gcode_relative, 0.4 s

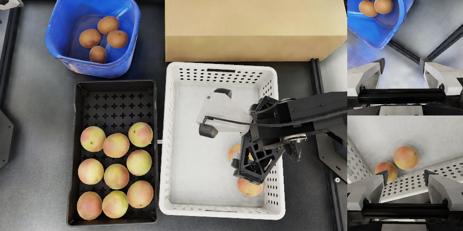R -28 -166 117, 0 0 -100, 92 -39 0, 60. L 246 324 182, 43 -25 -87, -34 85 -41, 61. Camera -127 -1 691, 28 -3 -96, -1 -100 2

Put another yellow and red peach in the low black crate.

T1 G91 G1 X-0.6 Y-1.6 Z-18.3 A0.0 B0.0 C0.0 S60.8
T2 G91 G1 X0.0 Y0.0 Z0.0 A0.0 B0.0 C0.0 S60.4
